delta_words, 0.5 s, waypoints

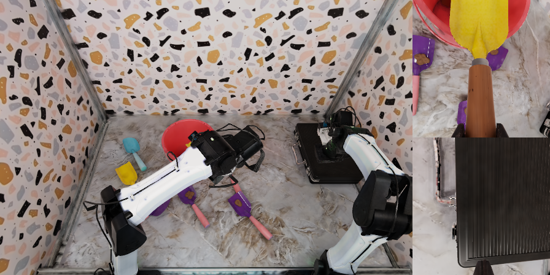R 458 741 531, 16 93 33, 98 -18 1, 0. L 37 607 412, -3 83 56, 71 -38 60, 22. Camera 876, 0 76 65, 100 0 0

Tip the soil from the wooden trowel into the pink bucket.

R down 1 tipleft 1 L right 21 down 11 near 58 tipaway 9 cw 5 tipleft 10 close 22
